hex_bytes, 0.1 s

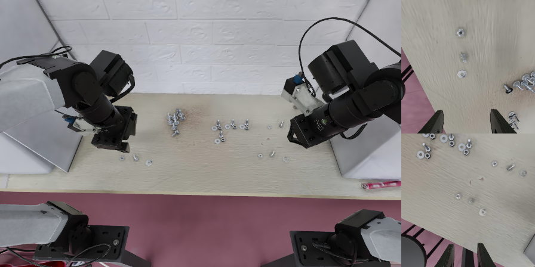R 224 404 294, -15 93 34, 91 -1 42, 26. L -192 445 309, 9 98 17, 15 -18 97, 50. Camera 569, -1 80 60, 100 1 0

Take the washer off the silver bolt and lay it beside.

800800800800800800B7C80A7F282381D80C7FF746
